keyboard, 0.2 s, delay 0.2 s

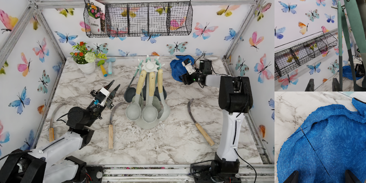R 288 817 685, -39 63 67, 84 -6 54, 65. L -102 530 400, 61 -33 72, 79 38 -49, 22. Camera 835, -2 83 56, 100 2 0

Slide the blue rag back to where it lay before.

-
